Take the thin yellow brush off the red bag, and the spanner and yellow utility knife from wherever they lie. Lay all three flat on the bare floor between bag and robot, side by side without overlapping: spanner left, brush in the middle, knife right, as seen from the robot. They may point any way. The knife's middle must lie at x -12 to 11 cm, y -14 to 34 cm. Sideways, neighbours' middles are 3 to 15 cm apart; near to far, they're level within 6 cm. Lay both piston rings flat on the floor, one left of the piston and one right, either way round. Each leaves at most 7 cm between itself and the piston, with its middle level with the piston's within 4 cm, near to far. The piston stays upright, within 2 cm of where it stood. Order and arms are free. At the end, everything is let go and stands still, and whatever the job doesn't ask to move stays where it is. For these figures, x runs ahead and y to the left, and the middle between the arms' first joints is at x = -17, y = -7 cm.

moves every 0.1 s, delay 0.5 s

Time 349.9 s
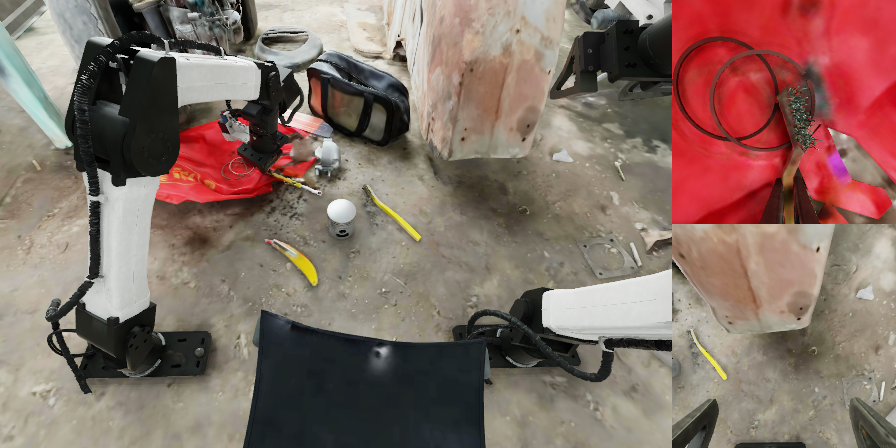C558 R588563346499589545600501500093 L456637376481598508551503586008

L514485413500504498493
L500498420501502498493
L491506430502500496493
L481515449503498495493
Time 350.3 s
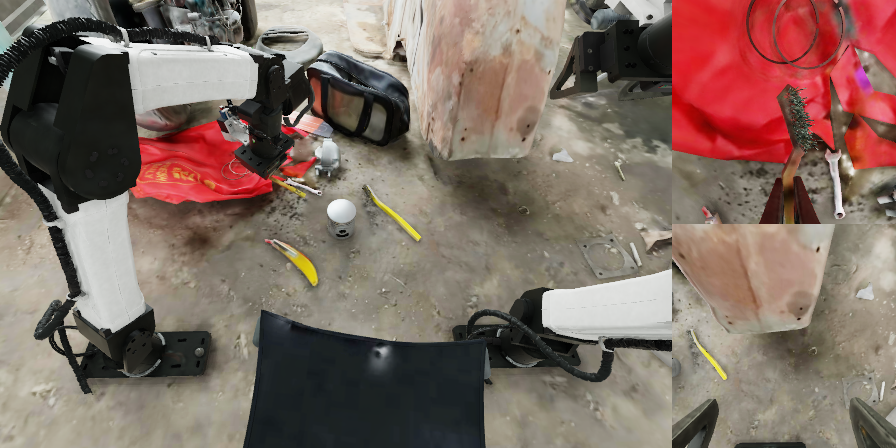C558 R588563346499589545600501500093 L463624358482598511560502580008

L478521465504496494493
L485523482504496493493
L494523492505497493493
L506516501505497492493
